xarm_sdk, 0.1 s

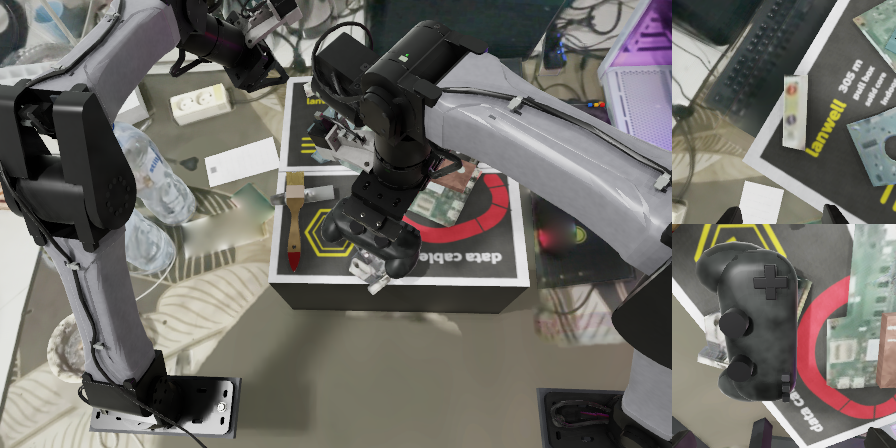R 255 -14 140, 2 4 -100, 86 -51 -1, 92. L 513 175 87, 30 -47 -83, -86 -52 -1, 45. Camera 1 -4 701, 36 11 -93, 4 -99 -10
right.set_servo_cartesian([254.9, -13.5, 139.9, -179.5, -2.7, 59.3])
right.set_gripper_position(850)
left.set_servo_cartesian([512.7, 175.5, 86.9, -179.0, -34.1, -59.4])
left.set_gripper_position(416)

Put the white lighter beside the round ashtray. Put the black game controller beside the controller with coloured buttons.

right.set_servo_cartesian([246.8, -12.8, 130.1, -179.9, 0.5, 58.9])
left.set_servo_cartesian([515.1, 160.7, 79.3, -181.1, -34.6, -59.9])
left.set_gripper_position(413)
